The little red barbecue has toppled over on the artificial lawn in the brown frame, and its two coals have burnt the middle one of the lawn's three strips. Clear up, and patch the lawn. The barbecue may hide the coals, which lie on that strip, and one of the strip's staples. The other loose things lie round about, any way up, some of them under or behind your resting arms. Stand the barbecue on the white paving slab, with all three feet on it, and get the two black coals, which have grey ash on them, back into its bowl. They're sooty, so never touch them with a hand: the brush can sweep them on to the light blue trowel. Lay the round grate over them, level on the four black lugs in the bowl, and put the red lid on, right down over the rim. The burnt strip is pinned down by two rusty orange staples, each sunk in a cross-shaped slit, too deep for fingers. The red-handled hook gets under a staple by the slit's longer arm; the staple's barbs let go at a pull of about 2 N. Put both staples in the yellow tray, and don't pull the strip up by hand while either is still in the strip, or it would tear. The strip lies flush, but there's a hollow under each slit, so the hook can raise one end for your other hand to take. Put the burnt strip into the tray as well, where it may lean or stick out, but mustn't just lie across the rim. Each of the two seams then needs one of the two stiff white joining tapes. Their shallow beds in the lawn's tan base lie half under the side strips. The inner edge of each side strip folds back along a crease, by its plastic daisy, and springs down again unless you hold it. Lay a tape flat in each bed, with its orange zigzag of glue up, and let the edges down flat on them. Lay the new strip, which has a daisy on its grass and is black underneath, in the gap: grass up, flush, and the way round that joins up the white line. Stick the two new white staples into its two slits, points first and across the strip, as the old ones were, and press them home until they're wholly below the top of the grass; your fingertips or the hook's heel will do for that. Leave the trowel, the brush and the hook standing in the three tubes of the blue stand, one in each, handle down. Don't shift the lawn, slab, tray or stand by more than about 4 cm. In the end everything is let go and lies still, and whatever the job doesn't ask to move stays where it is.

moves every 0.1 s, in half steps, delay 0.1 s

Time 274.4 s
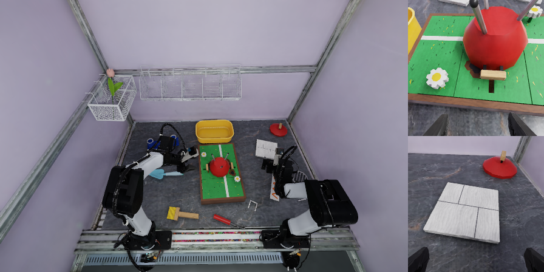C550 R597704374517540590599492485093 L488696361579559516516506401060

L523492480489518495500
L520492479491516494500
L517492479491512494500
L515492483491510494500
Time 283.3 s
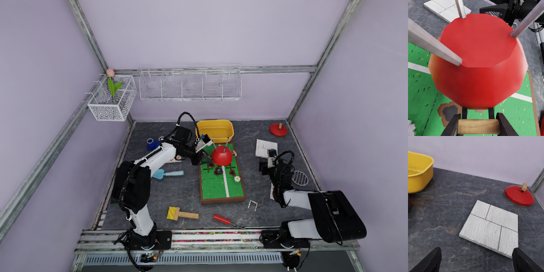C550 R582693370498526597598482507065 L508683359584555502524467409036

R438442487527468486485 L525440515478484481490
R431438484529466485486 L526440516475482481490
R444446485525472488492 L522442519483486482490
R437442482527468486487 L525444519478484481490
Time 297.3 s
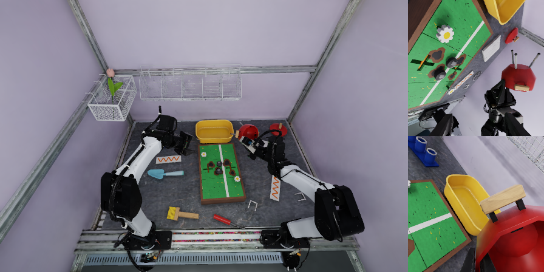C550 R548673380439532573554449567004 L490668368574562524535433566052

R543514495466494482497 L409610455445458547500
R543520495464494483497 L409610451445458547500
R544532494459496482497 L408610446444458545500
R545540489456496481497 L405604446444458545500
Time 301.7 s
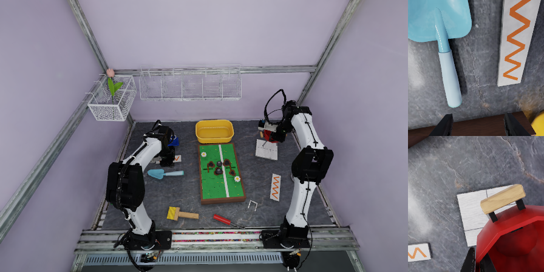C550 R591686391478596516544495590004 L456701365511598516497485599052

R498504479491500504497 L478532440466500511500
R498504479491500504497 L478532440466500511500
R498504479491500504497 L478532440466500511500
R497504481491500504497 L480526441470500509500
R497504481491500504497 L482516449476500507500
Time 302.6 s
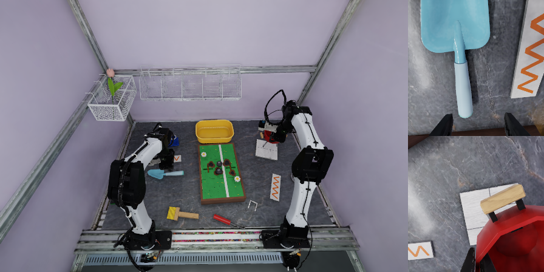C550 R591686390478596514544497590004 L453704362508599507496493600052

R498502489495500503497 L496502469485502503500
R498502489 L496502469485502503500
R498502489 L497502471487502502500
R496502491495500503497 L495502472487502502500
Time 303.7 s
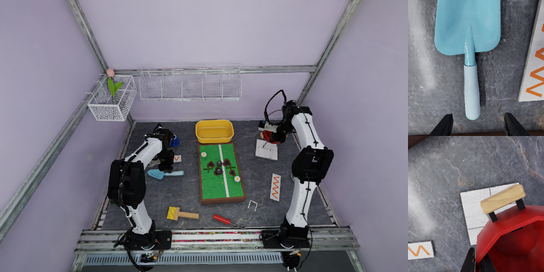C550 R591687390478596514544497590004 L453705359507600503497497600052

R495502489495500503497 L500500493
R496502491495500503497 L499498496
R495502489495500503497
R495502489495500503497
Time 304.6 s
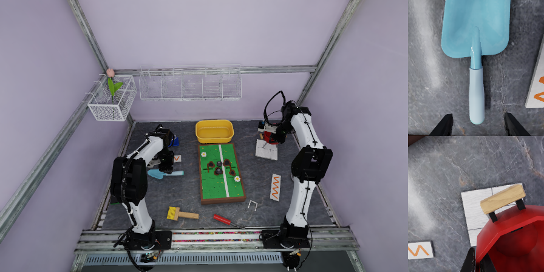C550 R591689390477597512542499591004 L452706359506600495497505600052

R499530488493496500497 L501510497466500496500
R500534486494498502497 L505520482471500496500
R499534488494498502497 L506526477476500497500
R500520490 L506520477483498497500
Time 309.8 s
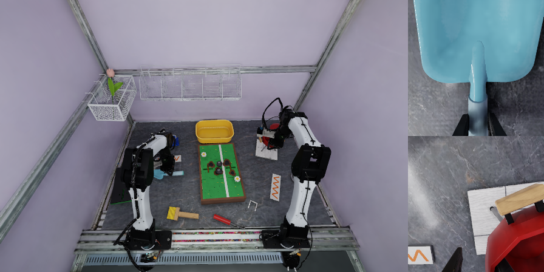C550 R591697387476597506540504592028 L452718357506597478496523597020

R515436504 L502504496
R505442494503506505500 L502504496
R494456485500510510500 L502504496
R468470474499520523500 L502504496
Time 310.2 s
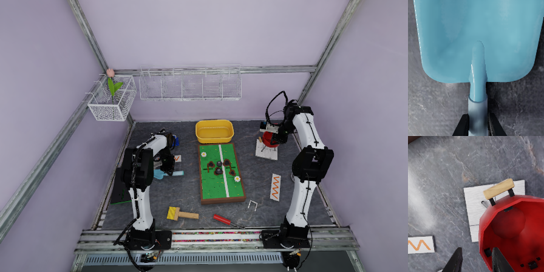C550 R593687388476597510541501591028 L452718357506597478496523597020

R448464470504528531500 L502504496
R434456470513536537500 L502504496
R429448485521540539500 L502504496
R426446497525542541506 L502504496
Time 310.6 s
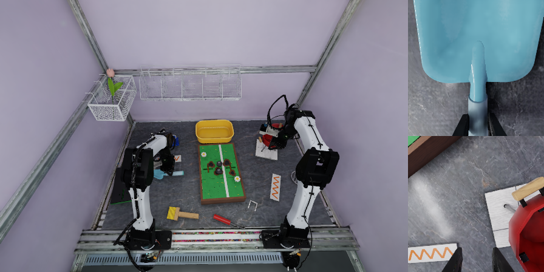C550 R587687379466594508551511585028 L452718357506597478496523597020

R421450505526542543506 L503504498
R420456506525544544507 L502504496
R421454508525544544500 L502504496
R423450511525544544505 L502492496
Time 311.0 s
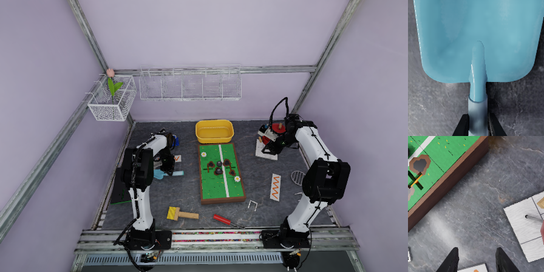C550 R577684373454586521565518574036 L452718357506597478496523597020

R424446513528544544500 L502480496
R426446512526544545505 L505458497
R427446511526544545500 L508436497
R427444513527544547506 L531422506507506493490
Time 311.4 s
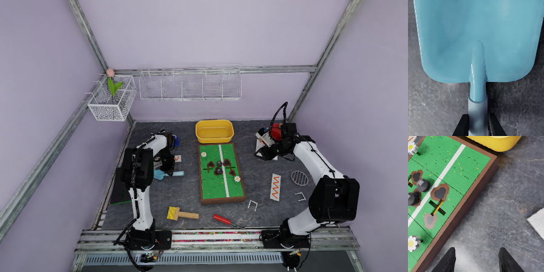C550 R566683367446576535576526560042 L452717356508597476496525597020

R430442514529544546500 L553416517517510486490
R435440518528542544505 L573418518524514482490
R444438521528542541500 L582414524528516476490
R457438526526538535500 L575418529530514477490
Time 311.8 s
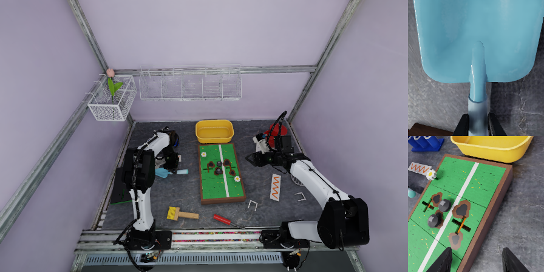C550 R555683362441564548580538547048 L460711357513597477503522597020

R461440524526538535500 L576418533532514476490
R460440523526538535500 L578420537535516474490
R463442520525536534500 L577422539535516474490
R464440517525538534500 L582418543539516471490
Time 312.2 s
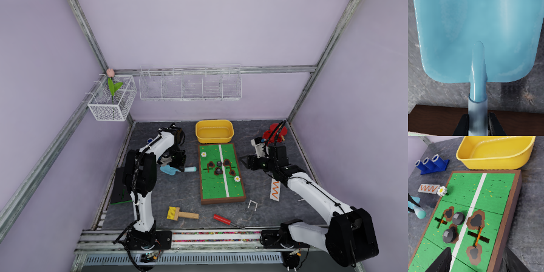C550 R547682359441555559580547537049 L472706358522596483512514598020

R465436519526540535500 L585416544540516470490
R465436516526538535500 L581416544539514471490
R464436515526542538500 L584412545540514470490
R463434513528544541500 L587408547541516468490
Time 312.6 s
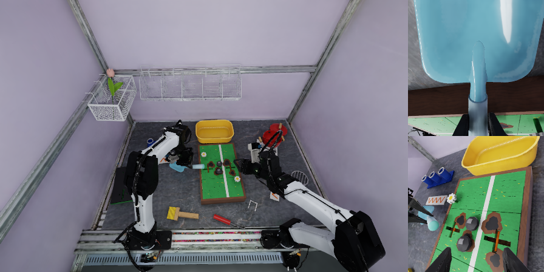C550 R540682356443548567579554528049 L483701360532594490520504598020

R470434513527540540500 L577412542539514471490
R472432512528544544500 L580408543540514470490
R473430514526548545500 L577408542539512471490
R475436512524540539500 L563414539536510475490
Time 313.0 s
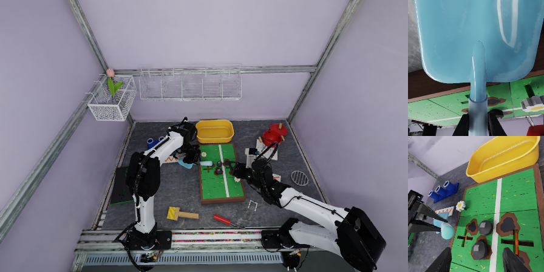C550 R533682353449538577576562520049 L494697363542591495527493596020

R482444512521540539500 L557412538534508475490
R487446513521538539500 L551418536533508478490
R487450509519536538500 L548418535531506479490
R486452507516532535500 L546420532530506480490
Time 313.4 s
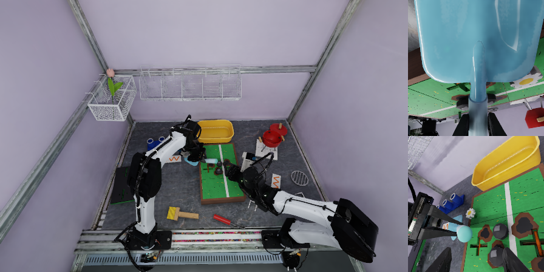C550 R527681352456529585572568514049 L501694364549587499530485594020

R491452508516530535500 L542422530528506481490
R491452508517526532500 L536426531526504482490
R494454509515522529500 L532430529526504485490
R495454506514520527500 L528432527524502486490
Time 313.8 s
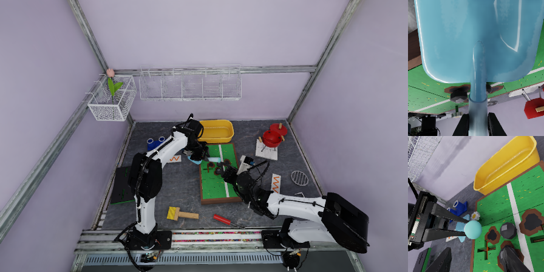C550 R524680351462524589568573509049 L505692365552585500532480593020

R492456506514520527500 L525434526524502486490
R489458505512518525500 L522436526523502487490
R490460507512516525500 L520438525523502487490
R493454507512514525500 L518438524521502488490
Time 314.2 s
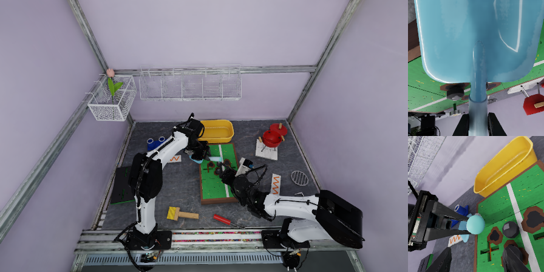C550 R523681350466522592566575507049 L507691366554584501532478592020

R494452509513512523500 L518438524521500488490
R494452509512510521500 L516440523520500491490
R494456509511508519500 L516440523520500491490
R493456507511506519500 L516440523520500491490
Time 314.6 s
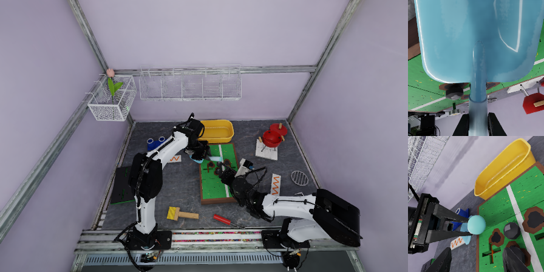C550 R523680350468520593564577506049 L507691366554584501532478592020

R493458507510506518500 L514440524520500491490
R493460507510506518500 L513440523520500491490
R493460507508506516500 L513442523520500491490
R491460508508504516500 L513442523520500491490
R490460507508504516500 L513442523520500491490
R490460507508504516500 L513442523520500491490
R490460507508504516500 L513442523520500491490
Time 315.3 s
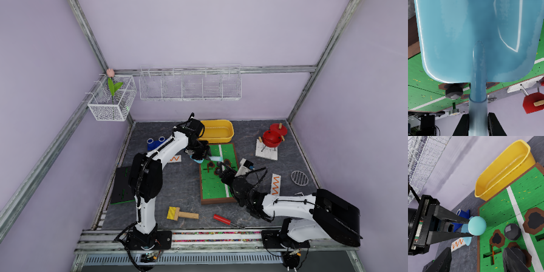C550 R523680350469519593563577506049 L507690366555584502532477592020

R490460507508504516500 L512444521519500492490
R491460508508504516500 L508454516514500493490
R493464507508504516500 L504472509509500496490
R496472505508504512500 L501490504
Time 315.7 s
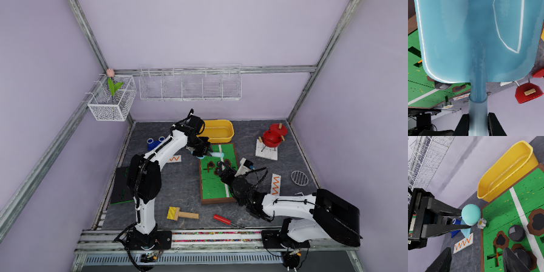C550 R523678351469517593561579506049 L509684368558581507531470590020

R498482504506504508500 L500496500
R497486502503502505500 L500496500
R498486504503502505500 L500496500
R497486502503502505500 L500496500
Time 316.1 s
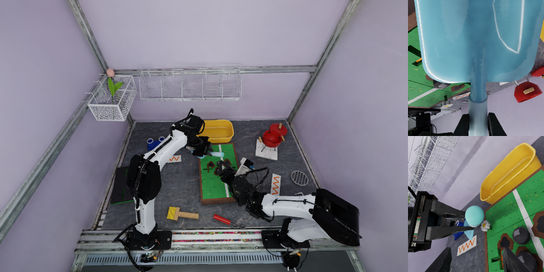C550 R522677351469515594560580507049 L509684369558581508531469590020

R498486504503502505500 L500496500
R497486502503502505500 L498496501
R497486502503502505500
R498486504503502505500
R498486504
R498486504503502505500
R498486504503502505500
R496488515503502505500
R492490527503502505500
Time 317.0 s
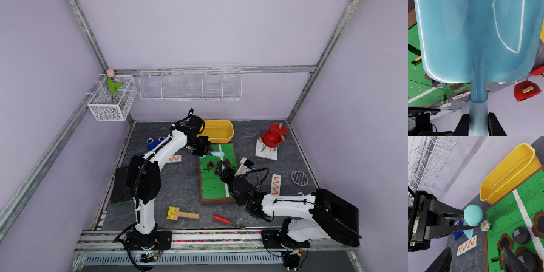C550 R522677351469515594560580507049 L509683369558581508531468589020

R488490542503502505500
R486488551503500505500
R485486542504498507500
R485486535504496507500
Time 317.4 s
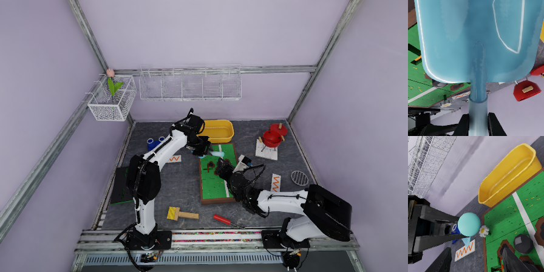C550 R521678356471516594560580505049 L509683369558581508531468589020

R484486530504496507500
R486486526505498504500
R488484525505498504500
R489484522505498504500
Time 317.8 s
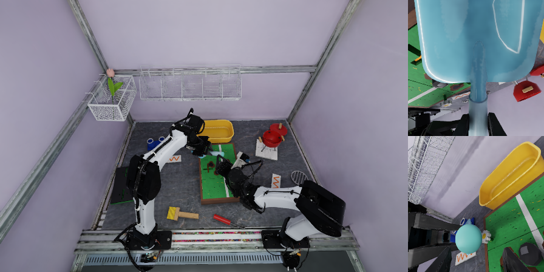C550 R520678360470516594559580505049 L509683369558581509531468589020

R491486523505498504500
R490488521505498504500
R492488520
R492486520
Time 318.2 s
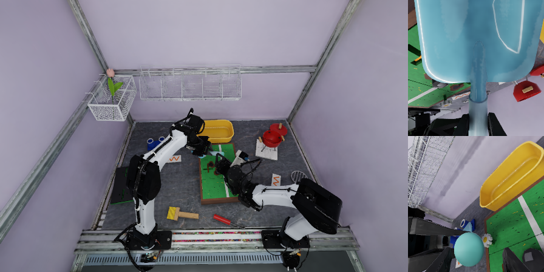C550 R519679363470516594559581505049 L509683369558581509531468589020

R494484516507498503500
R493484512506498501500
R496486508
R496486508
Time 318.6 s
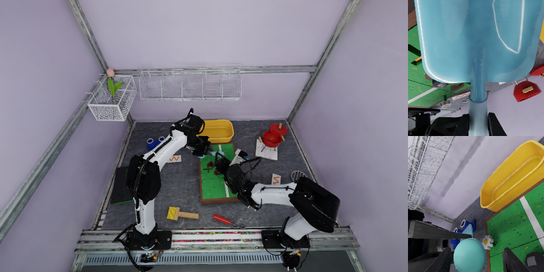C550 R518679364470515594559581506049 L509683369558581509531468589020

R496486508
R497486507
R497486507
R497488507
R497488507
R497488507
R497488507
R497488507
R497490507
R499492506
R499496503
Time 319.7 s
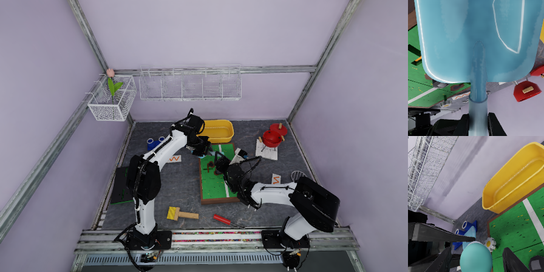C550 R518677365470514594559581507049 L509683369558581509531468589020

hold
hold
R500498500501500502460
R500498500501500502460
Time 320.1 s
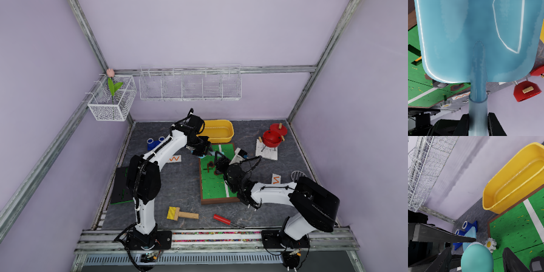C550 R518677365469514594559581507040 L509683369558581509531468589020

R501498502501500502470
R500498500501500502478
R500498500501500502478
R500498500501500502478
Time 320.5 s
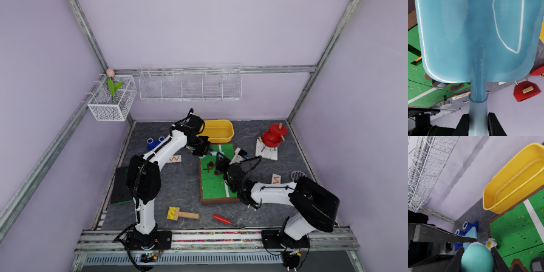C550 R518677365469514594558581507023 L509683369558581509531468589020

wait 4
L502500499500500500524
L502500499500500500524
L500500500500500500520
hold
R502506499 L497496499
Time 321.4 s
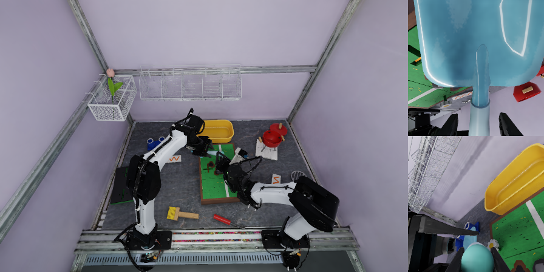C550 R518676365469512594557582508023 L509683369558581509531468589042

R502506499 L494492499
R500506500 L485476496
R502506499 L476462492
R502506499 L467450494
R502506499 L463442496
